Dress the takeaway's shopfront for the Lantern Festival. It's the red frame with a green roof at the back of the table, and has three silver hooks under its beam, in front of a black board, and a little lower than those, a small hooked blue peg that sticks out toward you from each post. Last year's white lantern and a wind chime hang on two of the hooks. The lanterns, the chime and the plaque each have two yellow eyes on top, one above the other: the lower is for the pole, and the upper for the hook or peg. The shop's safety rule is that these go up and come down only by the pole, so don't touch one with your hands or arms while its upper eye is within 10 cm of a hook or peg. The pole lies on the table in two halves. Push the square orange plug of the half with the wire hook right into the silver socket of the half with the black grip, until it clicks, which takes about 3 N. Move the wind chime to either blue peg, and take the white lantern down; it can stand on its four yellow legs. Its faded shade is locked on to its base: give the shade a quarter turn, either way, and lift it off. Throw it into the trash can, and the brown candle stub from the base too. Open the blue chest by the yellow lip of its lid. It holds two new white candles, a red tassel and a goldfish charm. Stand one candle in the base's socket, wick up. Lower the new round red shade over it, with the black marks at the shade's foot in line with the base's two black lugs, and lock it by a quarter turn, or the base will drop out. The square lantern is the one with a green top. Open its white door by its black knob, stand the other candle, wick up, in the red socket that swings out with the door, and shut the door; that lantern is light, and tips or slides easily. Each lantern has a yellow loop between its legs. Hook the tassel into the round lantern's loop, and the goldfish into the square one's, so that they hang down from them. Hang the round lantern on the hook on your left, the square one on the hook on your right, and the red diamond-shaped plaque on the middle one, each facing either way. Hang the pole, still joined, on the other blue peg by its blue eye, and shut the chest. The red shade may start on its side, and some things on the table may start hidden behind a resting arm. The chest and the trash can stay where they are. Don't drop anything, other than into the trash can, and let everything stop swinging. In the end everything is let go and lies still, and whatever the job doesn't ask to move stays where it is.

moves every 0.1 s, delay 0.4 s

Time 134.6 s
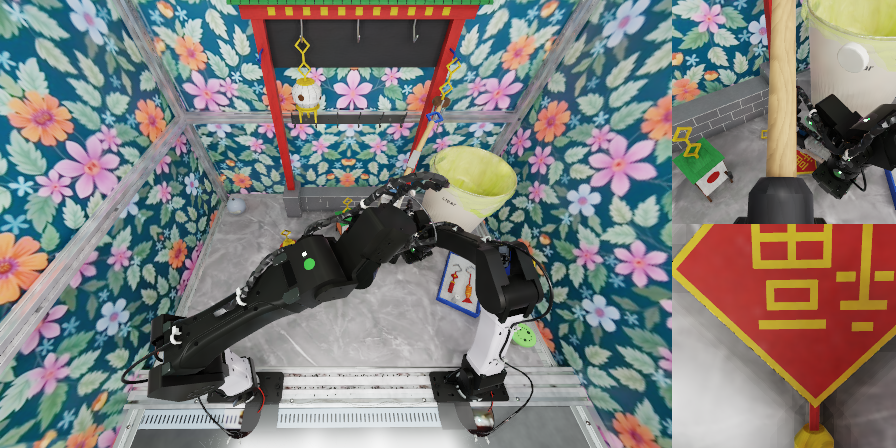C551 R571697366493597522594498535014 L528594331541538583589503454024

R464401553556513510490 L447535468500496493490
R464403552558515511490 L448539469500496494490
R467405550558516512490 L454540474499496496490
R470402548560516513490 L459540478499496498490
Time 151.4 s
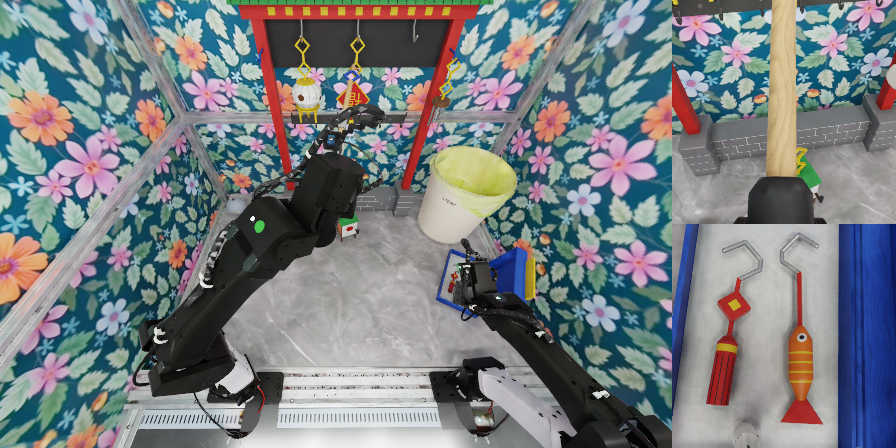C551 R609676324544577545588474460030 L500581347511536593599503487024

hold
L502504497499501501490
L503507494499502501490
L500508491498503502490
L497504488499503501490
L493498486
L493498486
L495497488500503499490
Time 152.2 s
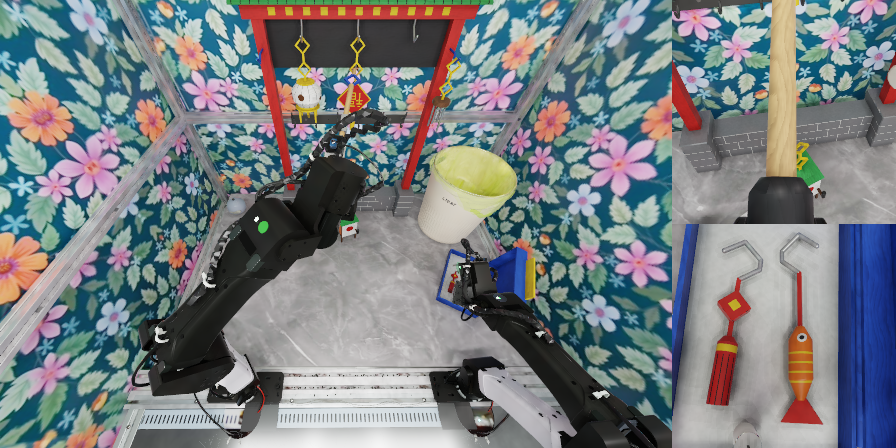C551 R609676324544577545588474460030 L500584346511538592599505487024

L496496490
L497497491
L497499490500503499490
L496499489
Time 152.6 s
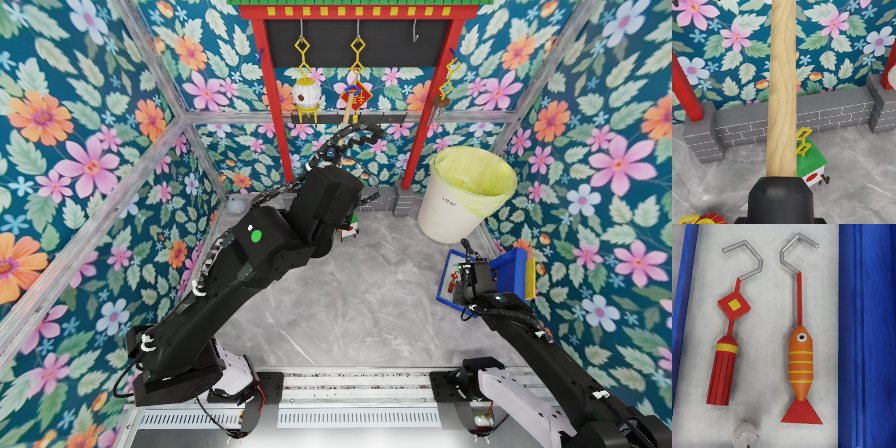C551 R609676324544577545588474460030 L498586343512539591599507485024

L497498492
L500496494
L502497497
L502498498
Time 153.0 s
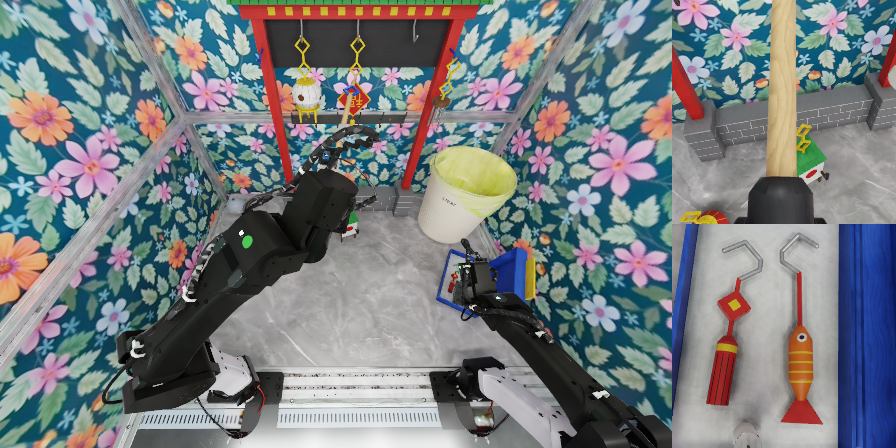C551 R609676324544577545588474460030 L497586341512539591598506484024

L502498498
L502498498
L502499498
L502499498
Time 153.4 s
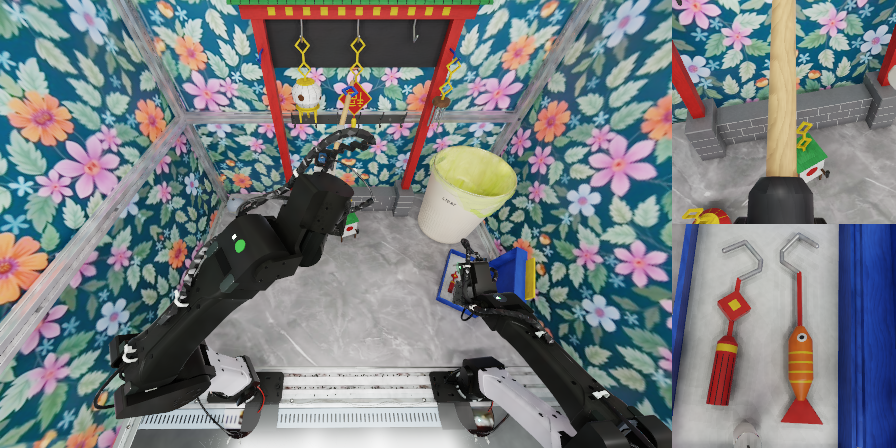C551 R609676324544577545588474460030 L496585339513539591598506483024

L501499498
L501499499
hold
hold
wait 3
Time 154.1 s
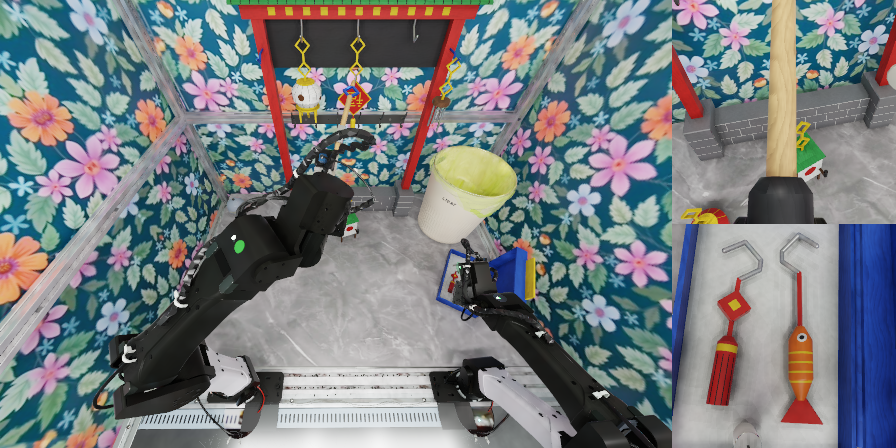C551 R609676324544577545588474460030 L496585339514539591598506483024

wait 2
R502502510503499500500 L495500493500498500490
R505505521506498500500 L490501485500496500490
R511516528506497500500 L488505471500494498490
R515527530506497500500 L485509462501492497490
R515533525503497500500 L493527464499491496490
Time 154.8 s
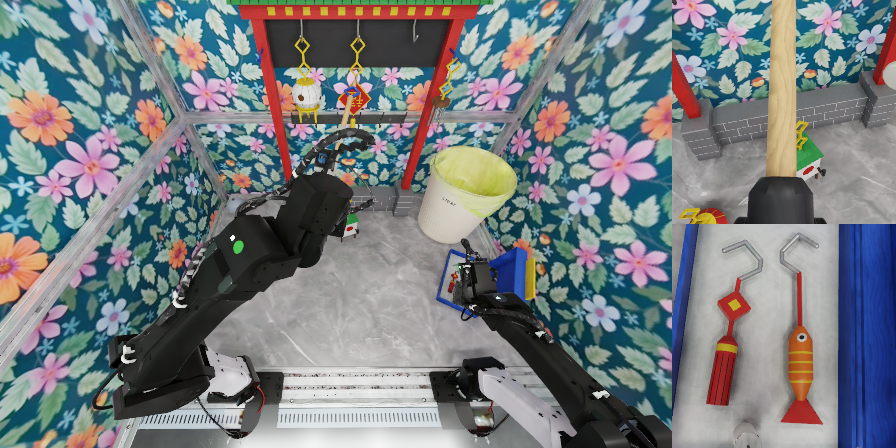C551 R610676324544577545588474459030 L496585339515539591598505482024

R513530523503497500500 L502543472498489496490
R509522520504497500500 L509559478496488498490
R507517516504498501500 L515566479496488499490
R506516510502499501500 L516567478496489499490
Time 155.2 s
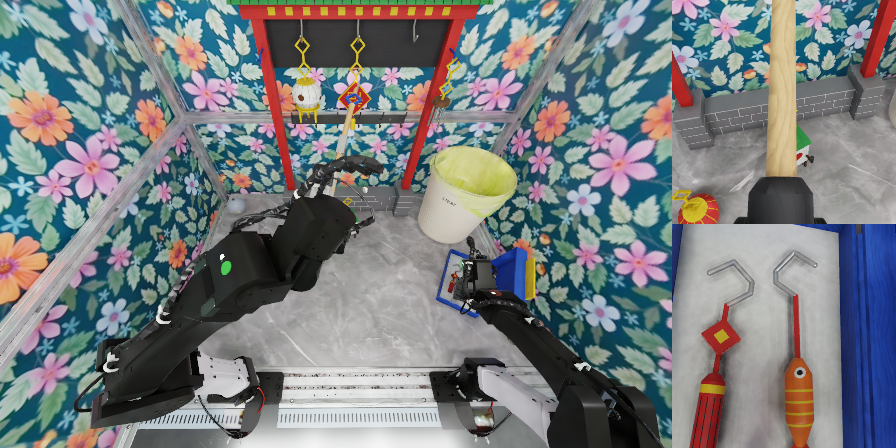C551 R615682329546577545587473458030 L497587328518538591598501480024

R505517506500499501500 L515564478497489498490
R502513503 L515565479498488499490
R499509500 L516566479498489500490
R497508497 L516566478498489500490
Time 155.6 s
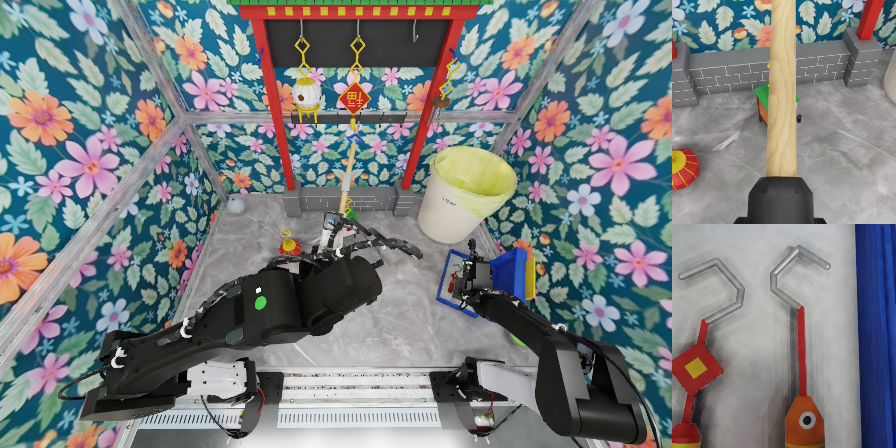C551 R619691334546577545587473458030 L502605318515544588599498484024

R497507495 L515565478499490501490
R497507495 L515564478499490501490
R497508495 L515564478499491502490
R498507495 L515564478499492502490
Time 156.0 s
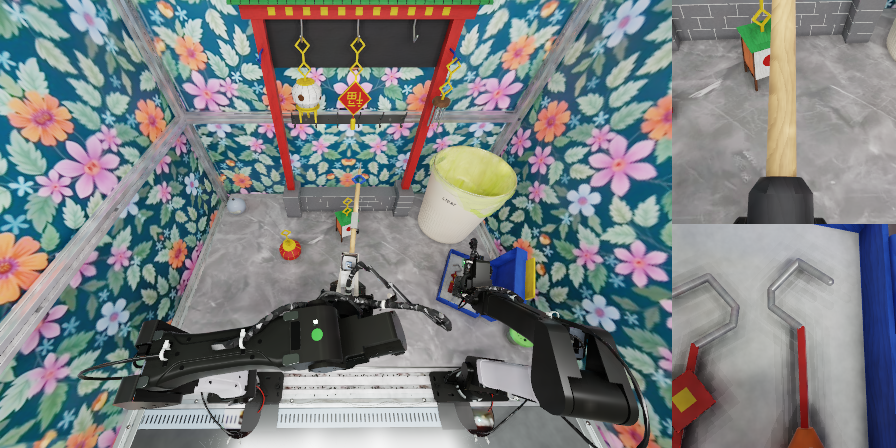C551 R620693336546576546586473457030 L510627309512551585599495489024

R498507494497499501500 L515565477499493503490
R498507494497500501500 L511559482499493504490
R498506494496500501500 L508553487499494505490
R498506494496500501500 L500538506500491506490
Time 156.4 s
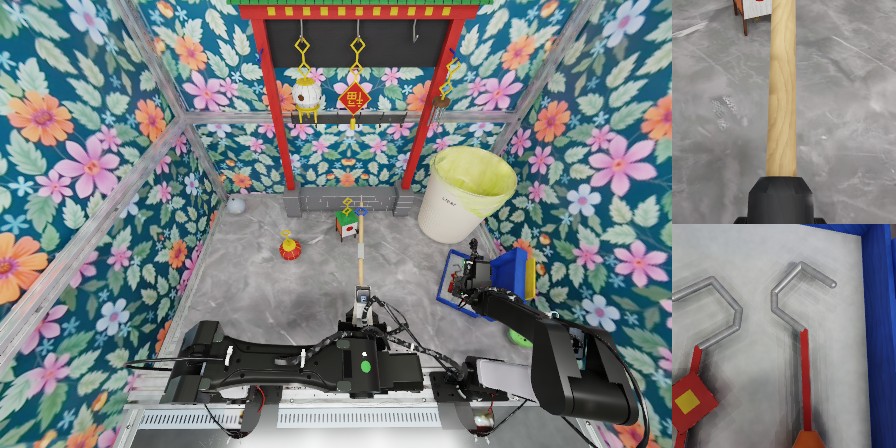C551 R620693336546576547587474458030 L518649300508555583600493496024

R499506494496500501500 L494526521501489507490
R499506494496500501500 L490513528502489508490
R499506494497500501500 L489505531503489507490
R499505494497500501500 L491499520503493507490
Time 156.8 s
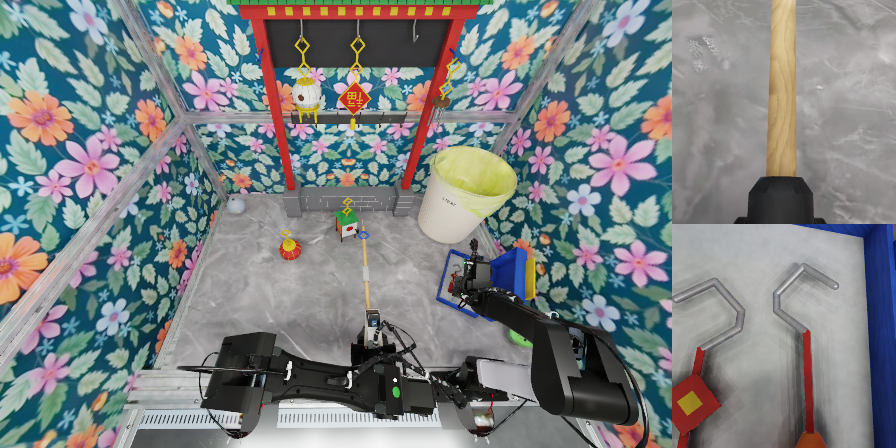C551 R620693336545575547587475458030 L525667294504558581600492501024

R499505495 L492499510503497507490
R499504495 L492501505503499509490
R499504495 L491501504503499509490
R499504495 L492501504503499509490
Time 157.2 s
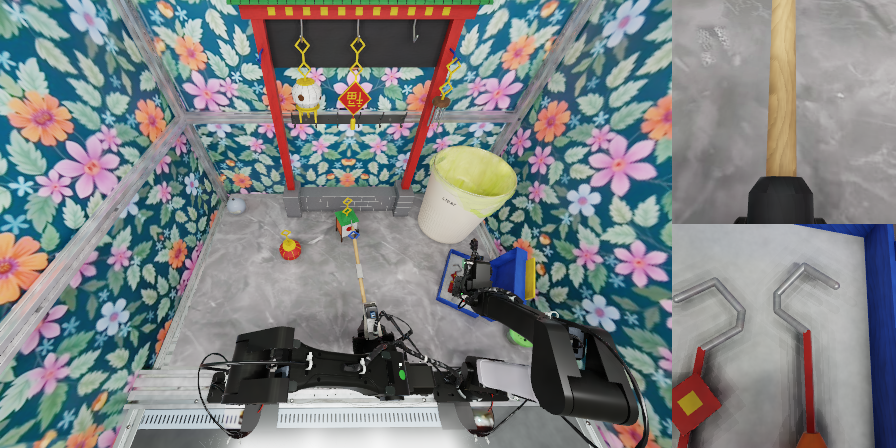C551 R620693336545576547587475458030 L524672301495559580599492512024

R499504495 L492501504503500509490
R499504495 L491500503503500509490
R499504495 L491498503503500508490
R499504495 L493496503503500506490
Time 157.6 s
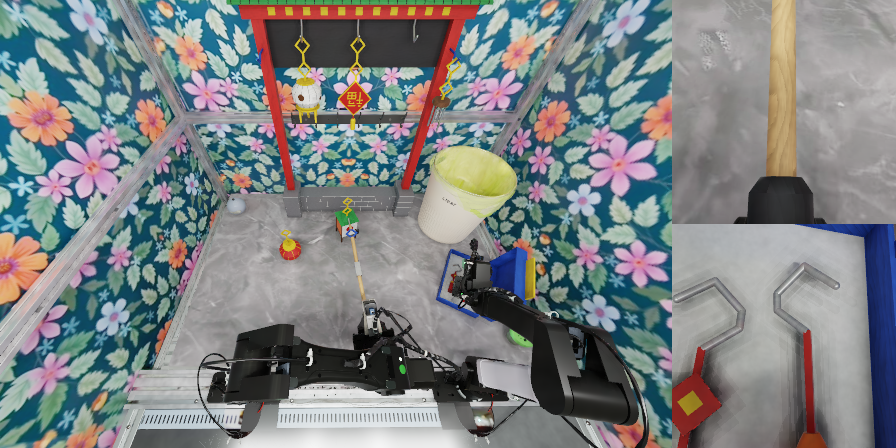C551 R620693336545576547587475458030 L524671302494559580599491514024

R499504495 L496496503502500504490
R499504495 L498497502
R499504496 L499498501
R499504496
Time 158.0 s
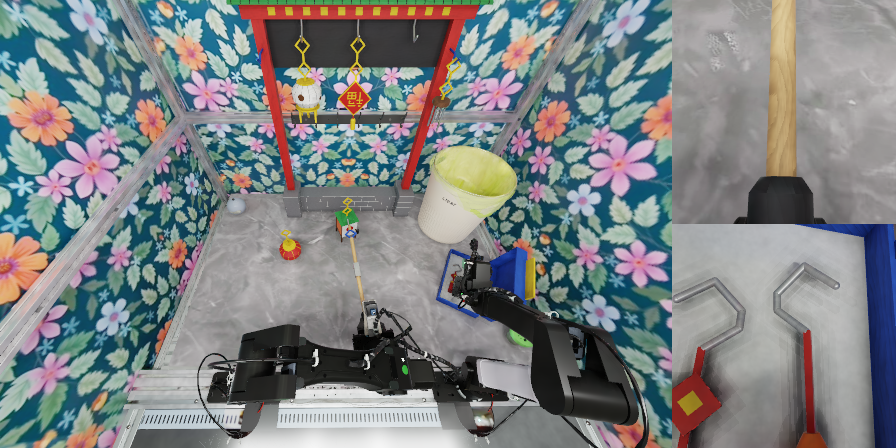C551 R620693336545576547587475458030 L523673302491558581599497514024

R499504496
R499504496498500500469
R499504496498500500469
R501503496498500499482
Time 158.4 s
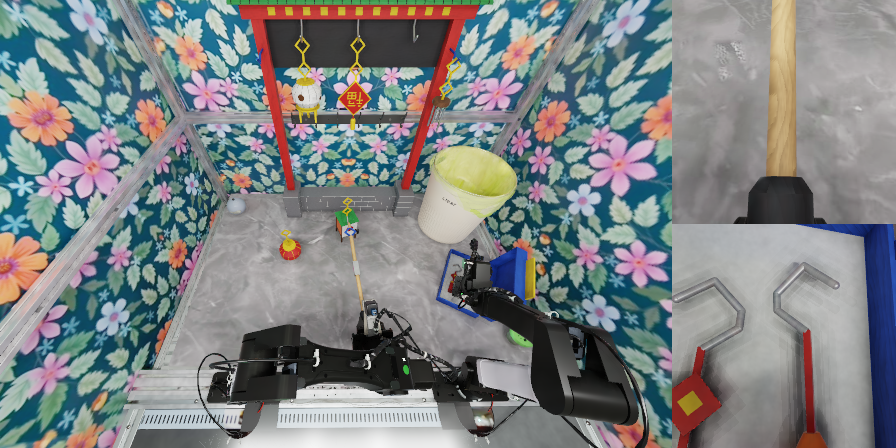C551 R620693336545576547587475457030 L522672302489557582599499513024

R501502496498500499482
R501502496498500499482
R501502496
R501502496
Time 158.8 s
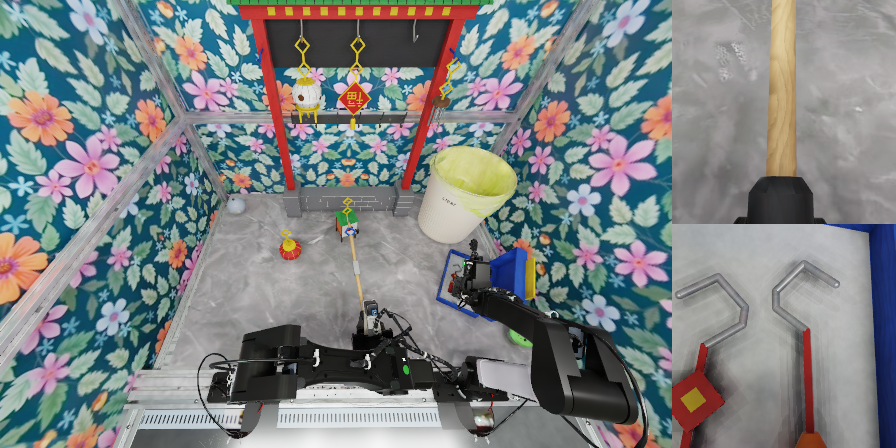C551 R620693336544576547587475458018 L522672302489557582599499513024

R501502496
R501502496
R501502496
R501502496
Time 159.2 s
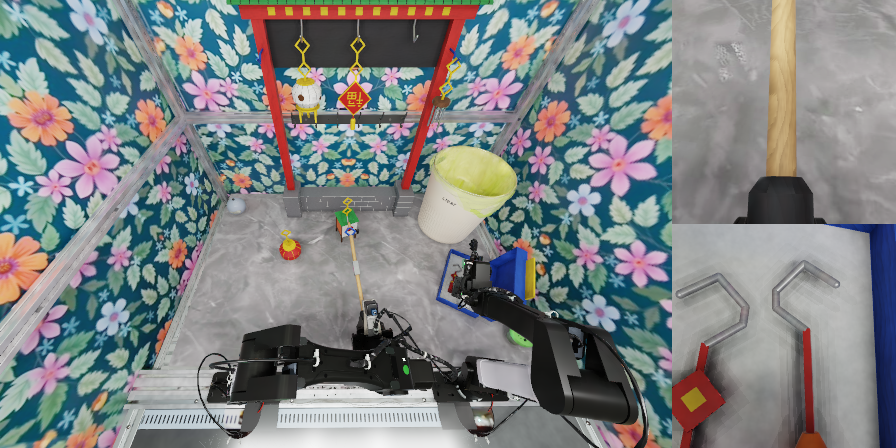C551 R620693336544576547587475458018 L522672302489557582599499513024

R501502496
R501502496
R501503496
R501502496
R501502496
R501502496
R500502496
R498497493495500500490
R496491489492500500490
R494475494492499501490
R492458502495499501490
R482445518504494504490
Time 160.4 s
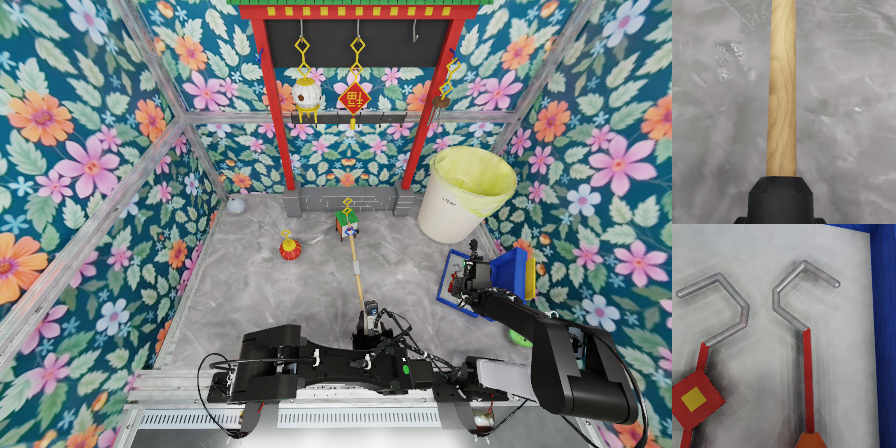C551 R620693336544576547587475458018 L522672302489557582599499514024

R471438527510489506490
R455432536517482510490
R444424545523477513490
R436418549527474515490
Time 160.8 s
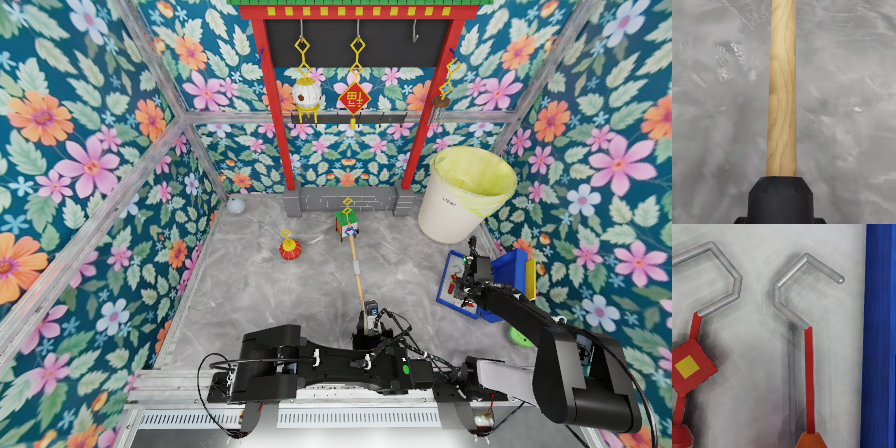C551 R618690332543583537588471463018 L522672302489557582599499514024

R433414549528472516490
R431411548528472516490
R429409548529471517490
R428406546529471518490
